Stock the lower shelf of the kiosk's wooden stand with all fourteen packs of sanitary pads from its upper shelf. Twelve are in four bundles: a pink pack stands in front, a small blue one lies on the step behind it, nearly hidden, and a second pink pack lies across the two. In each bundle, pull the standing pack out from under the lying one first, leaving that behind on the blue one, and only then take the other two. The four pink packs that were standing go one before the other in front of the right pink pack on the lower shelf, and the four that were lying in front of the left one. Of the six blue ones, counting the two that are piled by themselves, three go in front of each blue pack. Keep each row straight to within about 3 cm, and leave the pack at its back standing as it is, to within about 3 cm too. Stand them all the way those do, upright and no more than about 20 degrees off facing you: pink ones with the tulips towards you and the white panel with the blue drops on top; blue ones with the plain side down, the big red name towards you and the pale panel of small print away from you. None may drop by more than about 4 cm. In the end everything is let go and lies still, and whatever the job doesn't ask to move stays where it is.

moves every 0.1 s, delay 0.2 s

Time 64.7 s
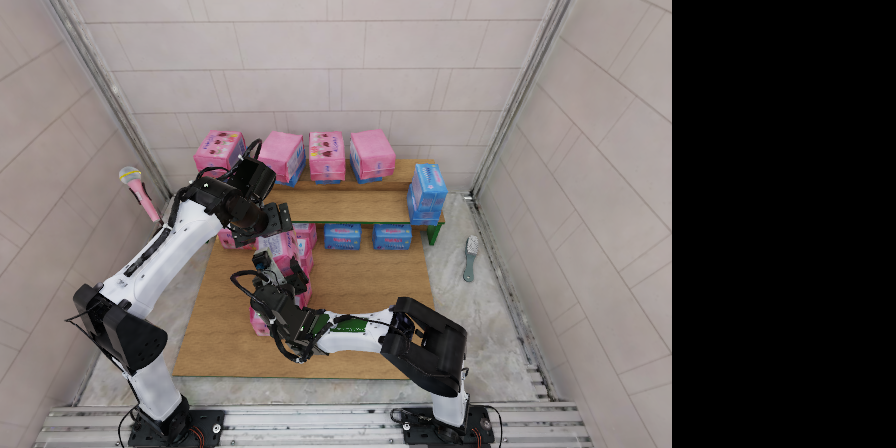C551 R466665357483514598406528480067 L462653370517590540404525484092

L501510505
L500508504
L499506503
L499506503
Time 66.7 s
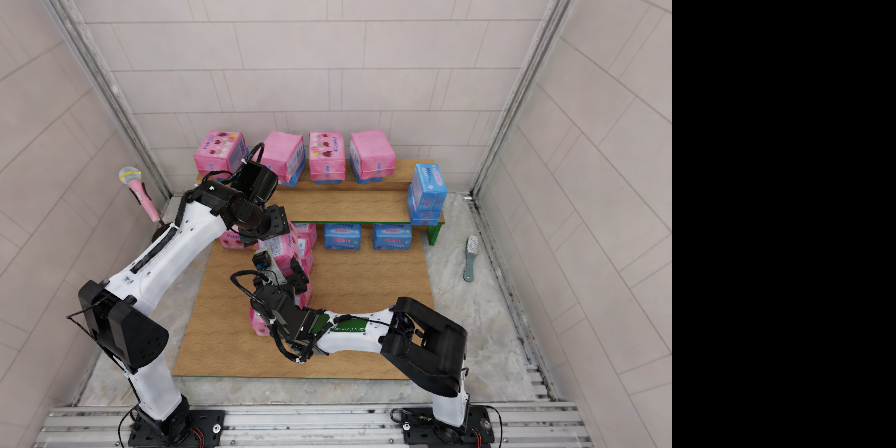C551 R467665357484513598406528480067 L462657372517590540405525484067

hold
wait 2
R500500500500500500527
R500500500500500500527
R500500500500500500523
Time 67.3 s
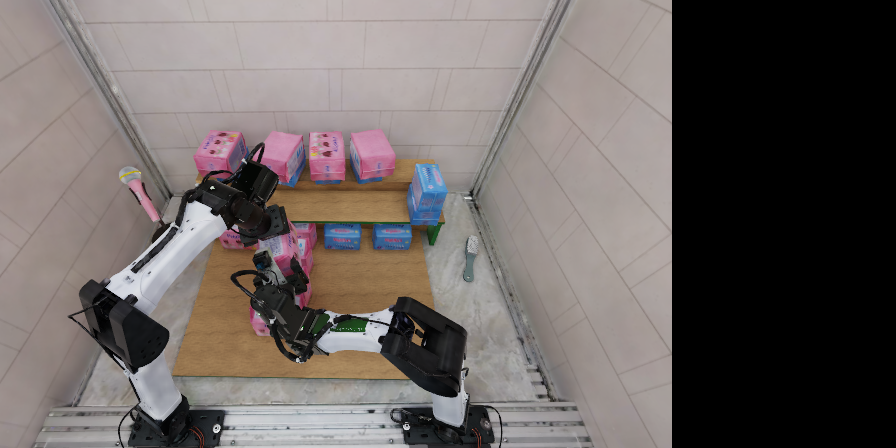C551 R467665357483514598406528480069 L462657372517590540405525484067

R502502499 L500497499
R502503499 L499495499
R502503500 L499495499
R503503498 L499495499
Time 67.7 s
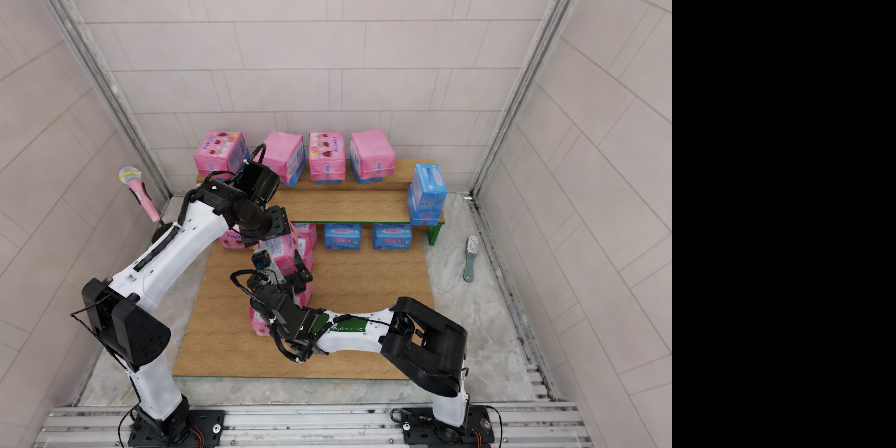C551 R466664357482513597406527479092 L463659372517591538404525484067

R503502495 L500495499
R505501485 L500495499
R507500475 L499495499
R510500465 L499495498501501499490
R513501462 L500494497501502499490
R517503460499503500500 L501492492501506500490
R521505460499503502500 L502492488501510501490
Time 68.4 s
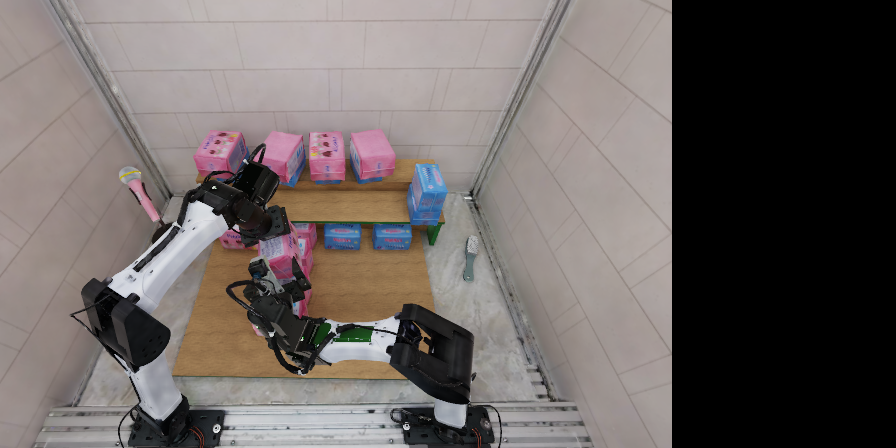C551 R465662350480512597406526477092 L463658372517591539404525484067

R520507469499504502500 L501494488500510502490
R525506471499504505500 L501497484500512503490
R529505471500504507500 L502500480499515504490
R534504468500503508500 L503502476499517504490
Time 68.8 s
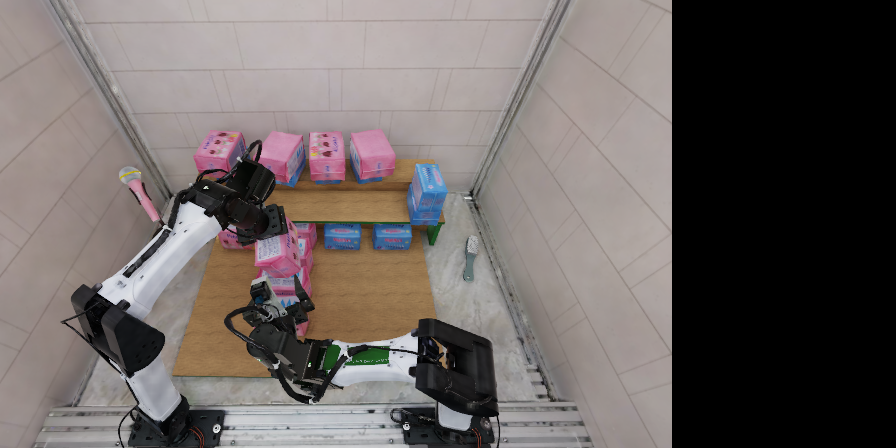C551 R468660335477511597406522475092 L463654370520589540404526490067

R539500472500504511500 L504503472498520505490
R544498479499505514500 L505505470498522505490
R543500486499505513500 L505507472498521505490
R545501495499506514500 L505510471498521505490
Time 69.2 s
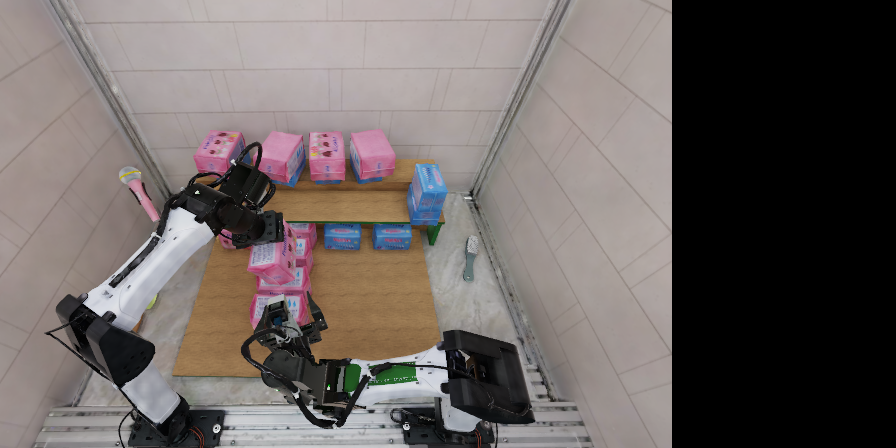C551 R476659325475509596404513474092 L463652364523590538403523504067

R546504501498506514500 L505511470498522505490
R543505505498506513500 L505510472498520505490
R541503513498507516500 L505510469499522505490
R540504521497507518500 L506510466499524505490
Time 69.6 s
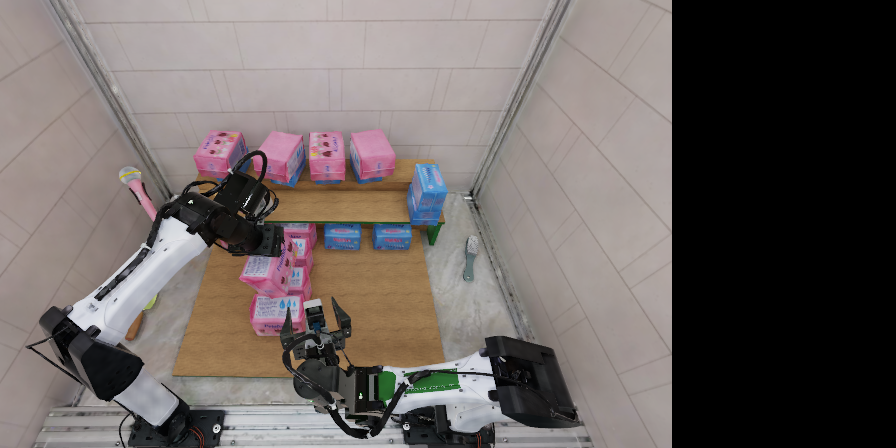C551 R489656322476506597403496477092 L463653356526591533404520522067

R531506520497506514500 L505510471499520504490
R524503525497505515500 L506509470499521504490
R518502530497504517500 L506511467499523505490
R514506526497503513500 L505511471498519504490
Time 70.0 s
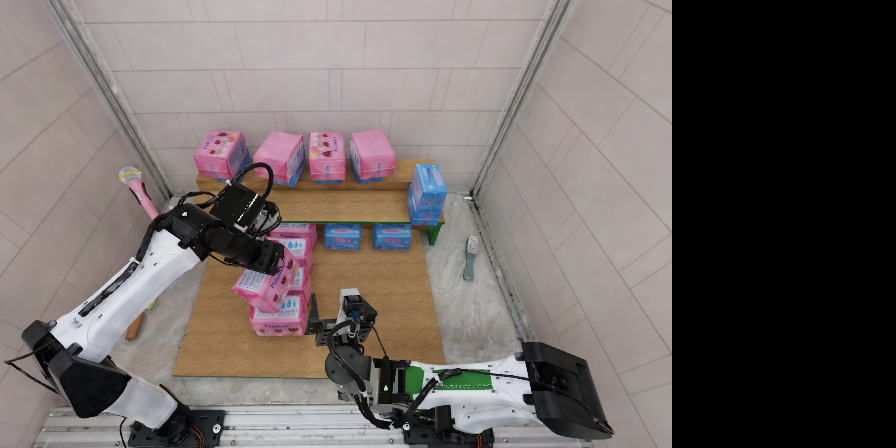C551 R501654328483504598404477484092 L464653347529591529410516540067

R510504528497502514500 L505510469498520504490
R506501531498501515500 L505510469498520504490
R506500532498501514500 L505511469498519504490
R503497536498501516500 L505511467498520504490
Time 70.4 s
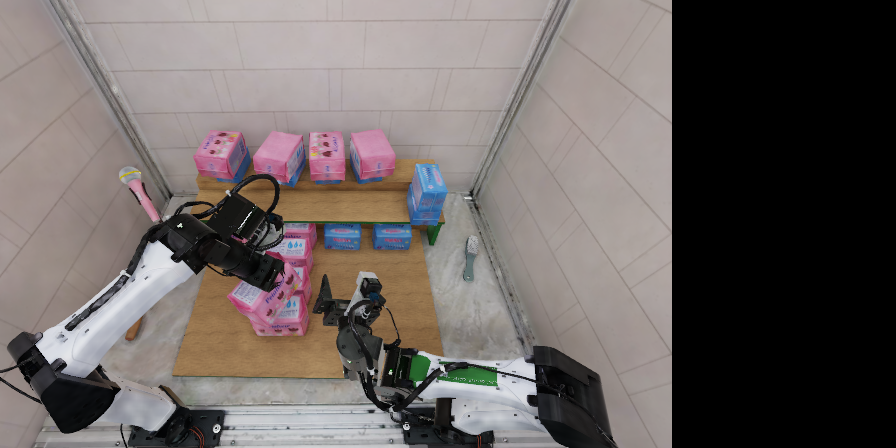C551 R506652337488503599408462490092 L466654339531592525418513556067

R498494538498500517500 L505511467498521504490
R497494538498501517500 L505512468498520504490
R497496539499501518500 L505513466497521504490
R496497540499501519500 L504514464497522504490
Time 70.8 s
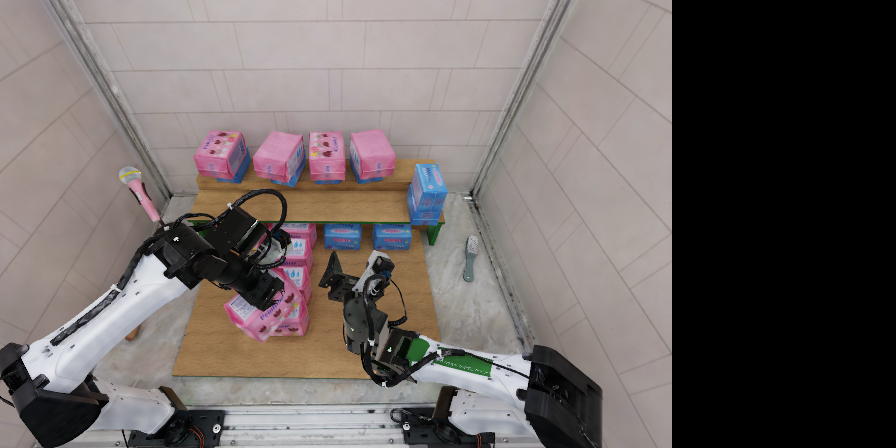C551 R510649349493502600415447496092 L467655329533592520429510570066

R496499536499501516500 L504513468497519504490
R493498537499502518500 L504515467498521504490
R491498539499502521500 L504517466498523505490
R493501532499502517500 L502517473497519504490
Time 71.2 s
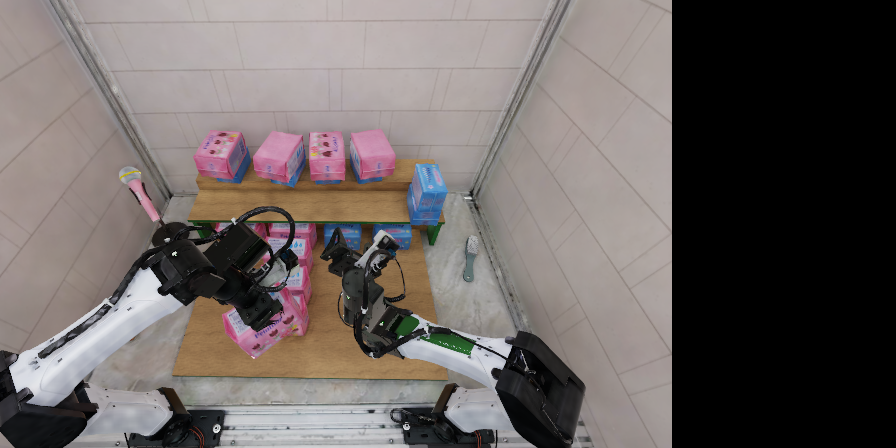C551 R510646361497501600426433499092 L469656320534593514444509582066

R491504533499503518500 L503520474498520505490
R488505535499503520500 L503524474498522505490
R483504543499505523500 L505532474499526506490
R483506545499506525500 L506536480500528506490
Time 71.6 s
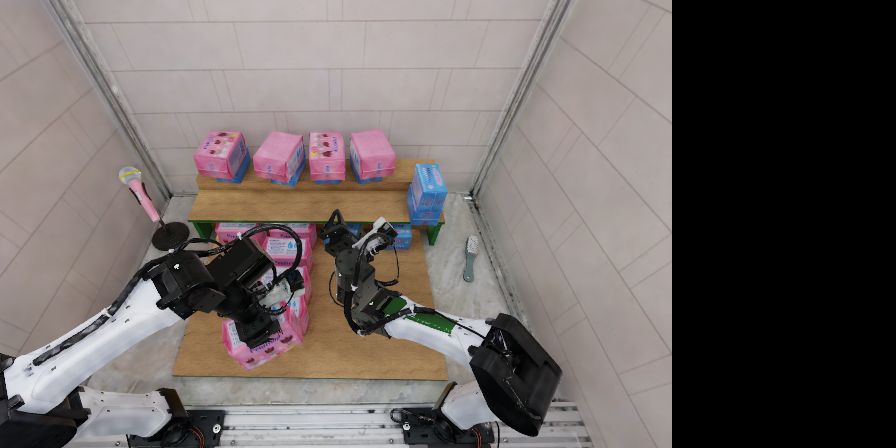C551 R507643371501500600440420500092 L470660312533594508459507591066

R488509530499504518500 L506527489500521504490
R490513528498504516500 L507532497501520504490
R490514530498506517500 L509539502502520504490
R491513529498506514500 L508541502500518505490
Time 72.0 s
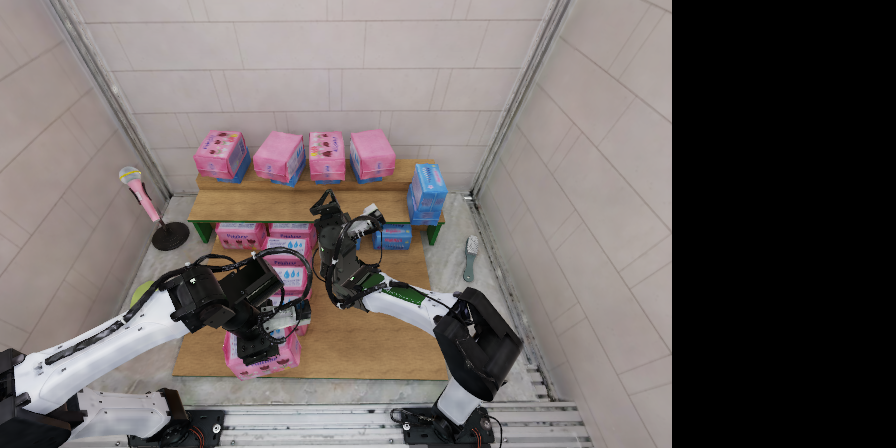C551 R501640383504498600461408500092 L470667307529596502480504598066

R493517531498507515500 L506544506501516505490
R496520530497507514500 L506541511502515504490
R498519527497507512500 L504536510501512503490
R500520524497506510500 L503535510500508503490
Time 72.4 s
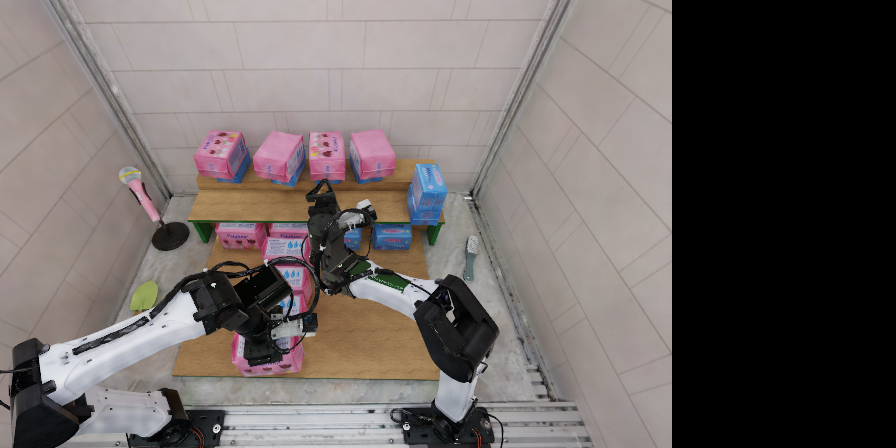C551 R497639390507497600476403499092 L471676307526597500494502600066

R502521520497506508500 L502532508500505502490
R503520520497506508500 L500531506499504502490
R504521516496505504500 L499526504499503503490
R505522516496504502500 L499521503499502503490
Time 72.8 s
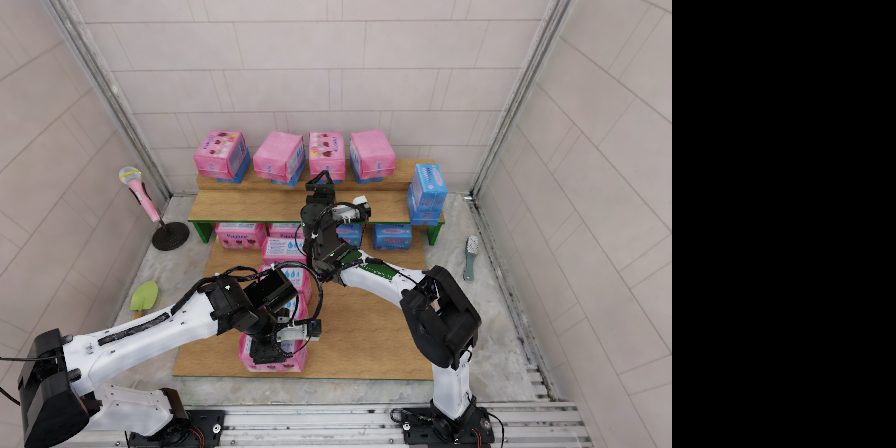C551 R495638397513497599493400498092 L472685310525597500502499600066

R505521516496504501500 L499519501498502503490
R504521517496504501500 L497519500498501503490
R504522517496503500500 L496520500497501504490
R504522514495503499500 L495518499497501504490
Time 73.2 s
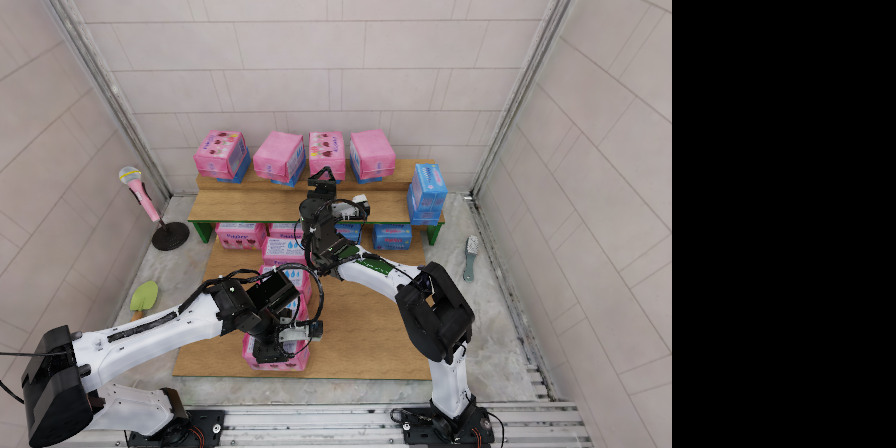C551 R495638400515497599499400497092 L473688312526597501504498600066

R504522514495502498500 L496516499497501504490
R504522514495502498500 L495515498497501504490
R503522514495502497500 L495515498497501504490
R502523512495501497500 L495515497497501504490
